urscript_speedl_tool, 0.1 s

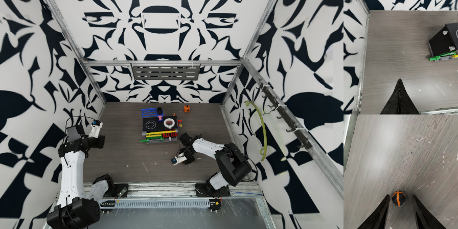R 92 868 304, -22 97 -9, -44 -2 90, 45. L -403 682 366, 6 78 62, 100 0 -9, 0. Camera 891, 1 77 63, 100 -1 0

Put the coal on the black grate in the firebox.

speedl(in_tool([0.000, 0.000, 0.000, 0.00, 0.00, 0.00]), a=5) # right
rq_move(128) # right
speedl(in_tool([0.000, 0.000, 0.000, 0.00, 0.00, 0.00]), a=5) # left
rq_move(255) # left
